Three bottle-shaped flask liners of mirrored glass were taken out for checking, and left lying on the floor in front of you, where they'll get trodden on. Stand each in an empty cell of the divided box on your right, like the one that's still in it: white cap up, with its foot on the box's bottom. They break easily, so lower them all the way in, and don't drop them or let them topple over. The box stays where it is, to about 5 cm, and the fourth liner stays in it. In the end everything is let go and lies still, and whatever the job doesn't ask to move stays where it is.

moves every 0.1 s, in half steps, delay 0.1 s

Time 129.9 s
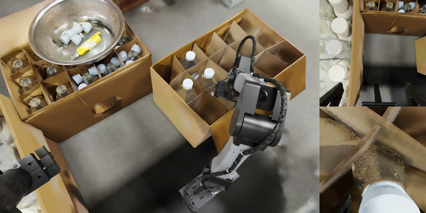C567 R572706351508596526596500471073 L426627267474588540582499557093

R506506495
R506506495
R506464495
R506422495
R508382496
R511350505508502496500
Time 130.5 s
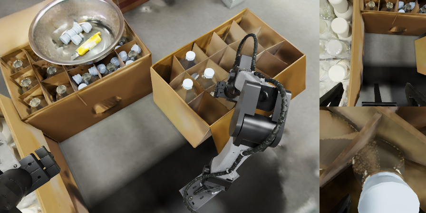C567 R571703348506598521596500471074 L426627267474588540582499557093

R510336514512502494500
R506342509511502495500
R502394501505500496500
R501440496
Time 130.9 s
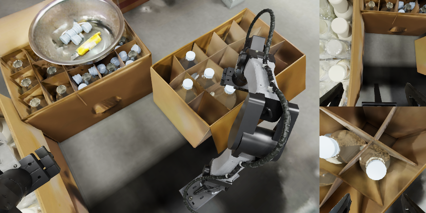C567 R573681351508597523596499470074 L426627267474588540582499557093

R499474494
R502480504507500497500
R504476515512500496500
R506476519513500495500
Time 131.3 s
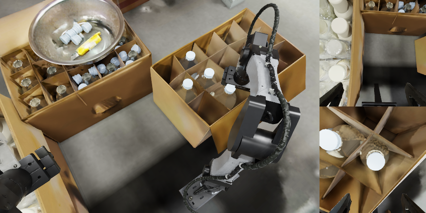C567 R572679347507598519596499470074 L426627267474588540582499557093

R507474522515500496500
R507476522516500494500
R508474523516500494500
R508474523516500494500
R508474523516500494500
R508474523516500494500
R508474523516500494500
R508476523516500494500
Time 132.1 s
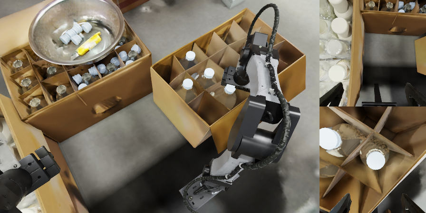C567 R572678347507598519596499470074 L426627267474588540582499557093

R506478519513500495500
R504486512509500497500
R502494508
R502496508
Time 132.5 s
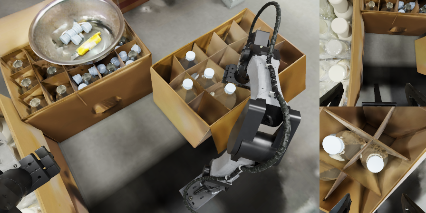C567 R572676349508597523596499470074 L426627267474588540582499557093

R501496506
R501496506
R501496506
R501496506
R501496506
R501496506
R501496506
R501498503
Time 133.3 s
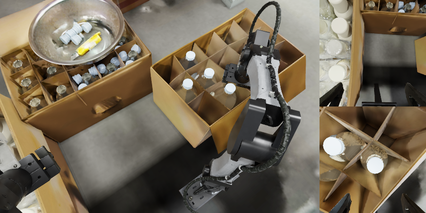C567 R572676350508597524596499470074 L426627267474588540582499557093

hold
hold
hold
hold
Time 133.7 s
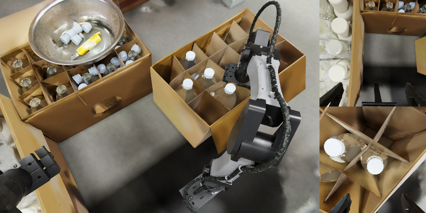C567 R573676350509596525596499470074 L426627267474588540582499557093

hold
hold
hold
hold
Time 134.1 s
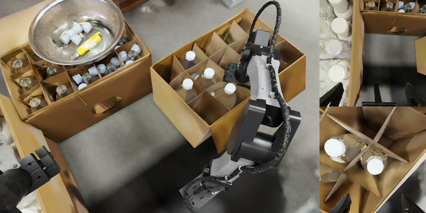C567 R573675350509596526596499470074 L426627267474588540582499557093

hold
hold
hold
hold
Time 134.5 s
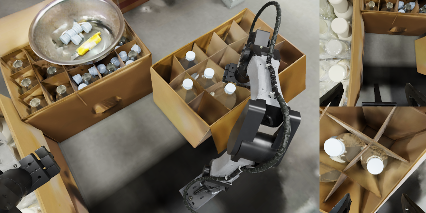C567 R573676350509596525596499470074 L426627267474588540582499557093

hold
hold
hold
hold
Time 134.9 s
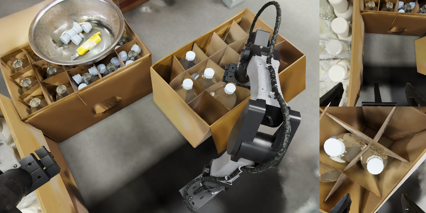C567 R573676350509596525596499470074 L426627267474588540582499557093

done
